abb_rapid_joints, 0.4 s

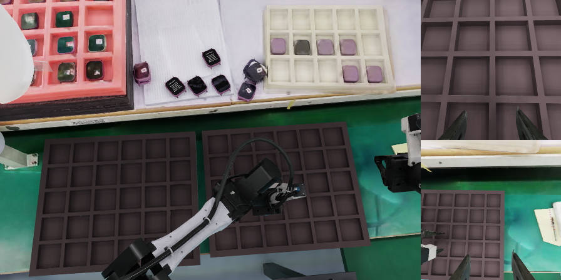R joints -29 80 93 -73 -16 -24, 300 -411 299, 56 1 -83, 1 -100 -1, 44. L joints -57 133 104 -25 22 28, 271 -217 65, 0 -65 -76, -100 2 -1, 53. Camera 175 -21 949, 30 -3 -95, -9 -100 0
T_ROB_R: MoveAbsJ [-28.8,80.4,93.0,-73.1,-15.8,-24.4], vmax, fine, tool0;
T_ROB_R: g_MoveTo 44.1;
T_ROB_L: MoveAbsJ [-56.6,133.5,104.0,-25.0,21.8,27.8], vmax, fine, tool0;
T_ROB_L: g_MoveTo 53.4;

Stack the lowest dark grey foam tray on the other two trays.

T_ROB_R: g_MoveTo 42.7;
T_ROB_L: MoveAbsJ [-56.4,135.0,104.0,-25.2,22.0,28.4], vmax, fine, tool0;
T_ROB_L: g_MoveTo 32.0;
